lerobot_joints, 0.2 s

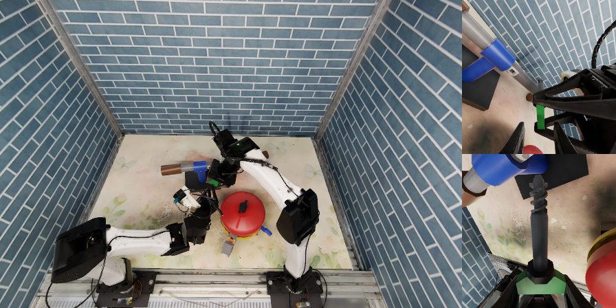R joints 36 110 109 -71 -24 50, 306 -2 205, -1 49 -87, -19 -86 -48, 43. L joints -68 88 39 38 -58 -70, 274 10 203, 98 -16 -10, 1 -50 87, 29. Camera -108 -59 899, 63 -1 -78, 0 -100 2
{"right_j1.pos": 35.9, "right_j2.pos": 110.1, "right_j3.pos": 109.0, "right_j4.pos": -71.0, "right_j5.pos": -23.6, "right_j6.pos": 50.2, "right_grip.pos": 47, "left_j1.pos": -67.7, "left_j2.pos": 87.9, "left_j3.pos": 38.7, "left_j4.pos": 38.4, "left_j5.pos": -58.0, "left_j6.pos": -70.0, "left_grip.pos": 31}

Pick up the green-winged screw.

{"right_j1.pos": 36.0, "right_j2.pos": 109.9, "right_j3.pos": 108.9, "right_j4.pos": -70.2, "right_j5.pos": -23.9, "right_j6.pos": 50.1, "right_grip.pos": 0, "left_j1.pos": -67.7, "left_j2.pos": 87.9, "left_j3.pos": 38.7, "left_j4.pos": 38.4, "left_j5.pos": -58.1, "left_j6.pos": -70.1, "left_grip.pos": 31}
